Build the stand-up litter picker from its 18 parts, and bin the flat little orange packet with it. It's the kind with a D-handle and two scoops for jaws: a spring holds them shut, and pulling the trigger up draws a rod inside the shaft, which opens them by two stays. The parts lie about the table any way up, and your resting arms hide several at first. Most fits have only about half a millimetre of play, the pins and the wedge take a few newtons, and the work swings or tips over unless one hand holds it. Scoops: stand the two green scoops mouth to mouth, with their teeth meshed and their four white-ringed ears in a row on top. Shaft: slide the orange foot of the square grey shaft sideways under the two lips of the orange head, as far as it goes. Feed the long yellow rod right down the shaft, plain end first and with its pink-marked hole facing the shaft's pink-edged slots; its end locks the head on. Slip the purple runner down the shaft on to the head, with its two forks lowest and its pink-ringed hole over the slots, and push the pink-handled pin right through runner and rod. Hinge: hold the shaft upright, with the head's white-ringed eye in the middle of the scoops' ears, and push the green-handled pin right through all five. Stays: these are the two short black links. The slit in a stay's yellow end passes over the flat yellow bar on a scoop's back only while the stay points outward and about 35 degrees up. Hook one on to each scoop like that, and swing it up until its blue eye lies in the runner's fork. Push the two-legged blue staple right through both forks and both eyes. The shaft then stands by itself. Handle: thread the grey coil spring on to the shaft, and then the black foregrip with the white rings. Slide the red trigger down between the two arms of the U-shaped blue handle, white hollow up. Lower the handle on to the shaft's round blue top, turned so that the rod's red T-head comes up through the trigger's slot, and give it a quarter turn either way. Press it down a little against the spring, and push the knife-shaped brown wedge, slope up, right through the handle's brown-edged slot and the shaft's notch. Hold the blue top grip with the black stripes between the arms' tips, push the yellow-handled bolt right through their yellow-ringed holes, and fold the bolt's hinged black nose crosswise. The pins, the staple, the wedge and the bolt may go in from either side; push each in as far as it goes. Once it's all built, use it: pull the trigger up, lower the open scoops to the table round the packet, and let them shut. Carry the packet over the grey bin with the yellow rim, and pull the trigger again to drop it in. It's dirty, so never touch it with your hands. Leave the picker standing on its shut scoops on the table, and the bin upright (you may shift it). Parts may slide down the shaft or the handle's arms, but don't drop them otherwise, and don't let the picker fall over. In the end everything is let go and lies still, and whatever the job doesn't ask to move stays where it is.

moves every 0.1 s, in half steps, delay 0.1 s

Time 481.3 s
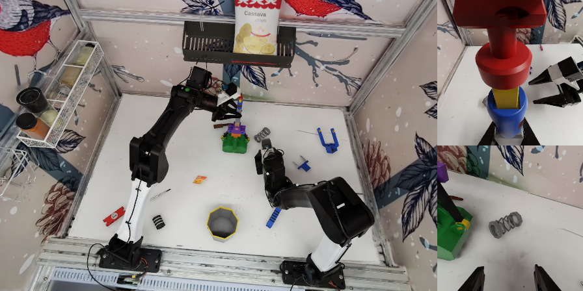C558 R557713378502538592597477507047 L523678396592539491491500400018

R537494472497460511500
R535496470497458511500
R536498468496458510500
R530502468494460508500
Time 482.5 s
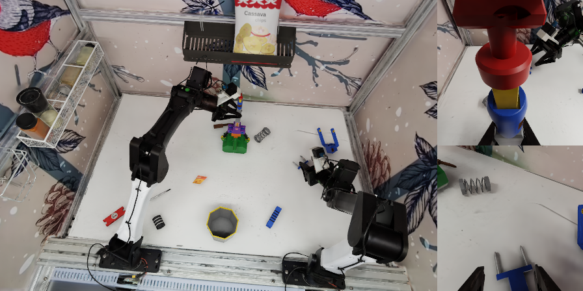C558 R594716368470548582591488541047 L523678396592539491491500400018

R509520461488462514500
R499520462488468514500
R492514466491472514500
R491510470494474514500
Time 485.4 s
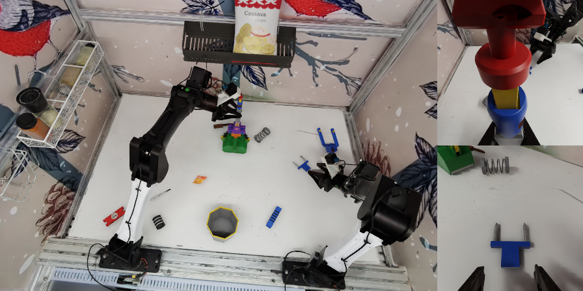C558 R599726364445549568578500563047 L523678396592539491491501400018

R490532515
R490530510497504497500
R493526507497504497500
R493524507497504497500
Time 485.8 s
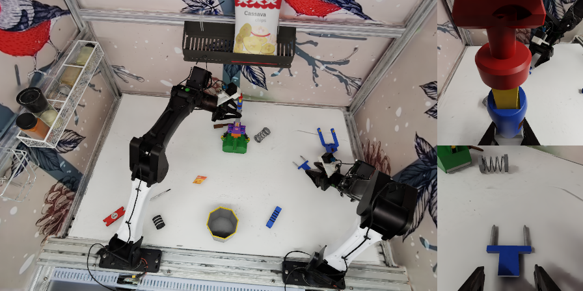C558 R598729367445548568578499563047 L523678396592539491491501400018

R490526507496504496500
R489526508496504496500
R491524505496504496500
R496520504497506497500
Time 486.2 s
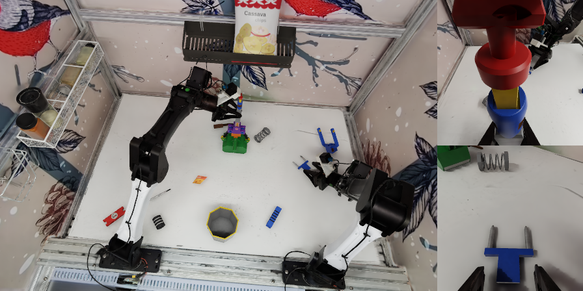C558 R597731368445549568577499563047 L523678396592539492491501400018

R497516500497506497500
R497512500497506497500
R496512499494504497500
R496512499494504497500
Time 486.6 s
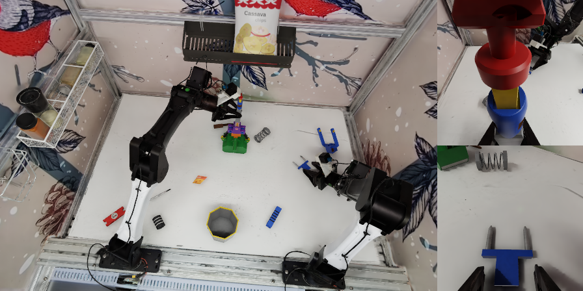C558 R597731368446548569578498563047 L523678396592539492491501400018

R494512497494504497500
R496512496496504499500
R499508496
hold
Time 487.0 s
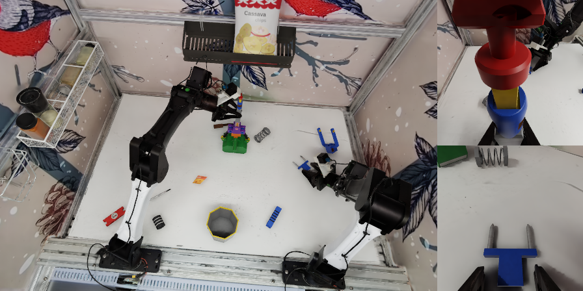C558 R596733368447550568579500562047 L523678396592539492491501400018

hold
hold
hold
hold
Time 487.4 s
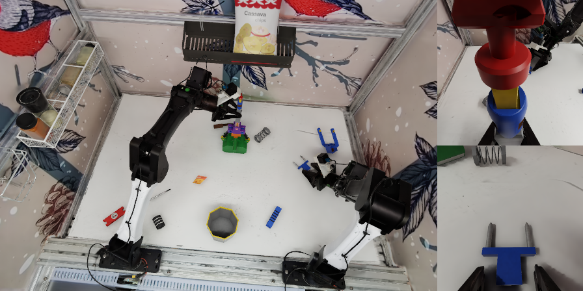C558 R597733368448550569579499561047 L523678397592539492491501400018

R500500500500498500460
R500500500500498500460
R500498500500498500472
R500500500500500500478
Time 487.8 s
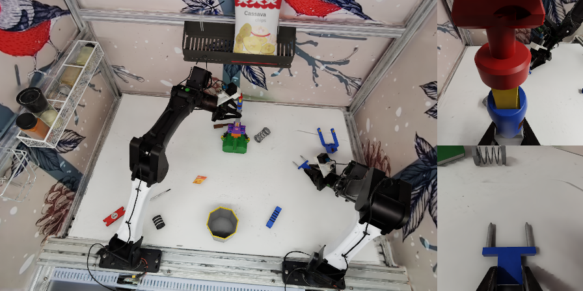C558 R597733368448550569579499561023 L523678397592539492491501400018

R500500500500500500478
R500500500500500500478
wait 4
R500478500
R500456500
R479430501500504500490
R460404508501510499490
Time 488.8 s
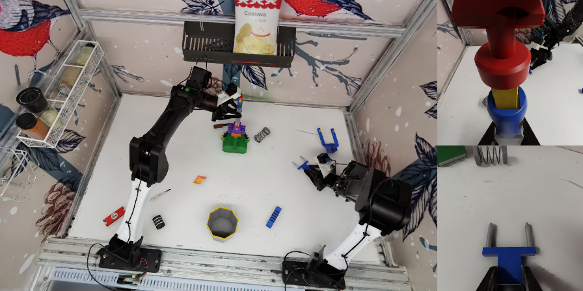C558 R596730367447551568579501561023 L523678397592539492491501400018

R436414509503518497490
R424444504499526501490
R426472504496534501490
R436474514499538501490
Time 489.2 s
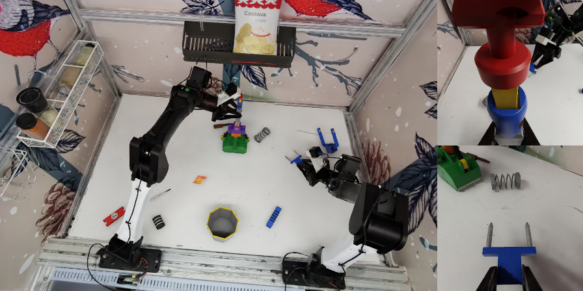C558 R581721366450553569581501558023 L523678397592539492491501400018

R443458524506542500490
R447448529510544499490
R447444529511546500490
R449446527511548500490
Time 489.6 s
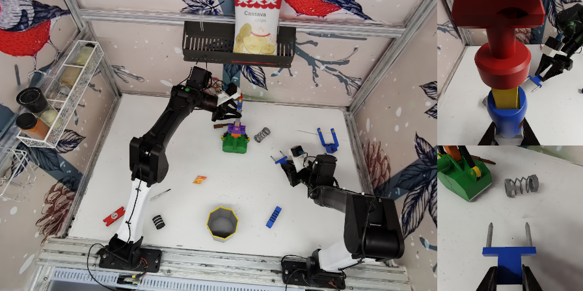C558 R566719367459555573587501548023 L523678397592539492491501400018

R458450526511548500490
R459452523511548500490
R457448525511548503490
R456442529514548503490
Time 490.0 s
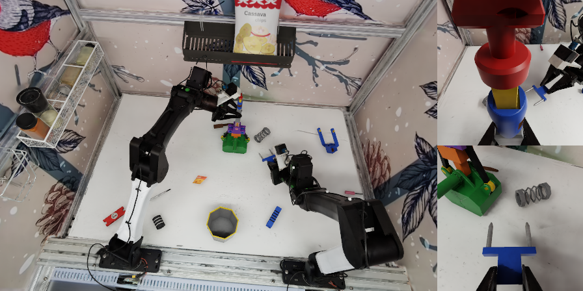C558 R553717366470557576593499537023 L523678397592539492491501400018

R454434533515548505490
R453436532513550504490
R458450526510546504490
R461462520506544503490
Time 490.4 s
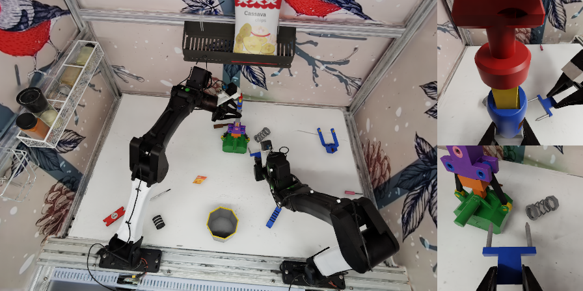C558 R539710369481554582597499524023 L523678397592539492491501400018

R464470518504544501490
R457466516504544501490
R450462515507544502490
R456462512508542503490
